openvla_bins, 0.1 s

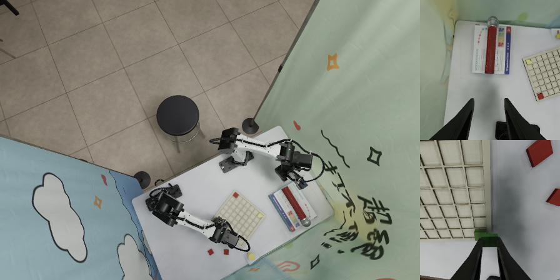R 38 454 1231, 3 26 97, -65 74 -18, 24. L 379 183 1151, 25 62 75, -85 51 -14, 50. Camera 1358, 0 -25 -97

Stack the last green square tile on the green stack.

127 125 131 128 127 128 35 128 128 128 128 128 128 135
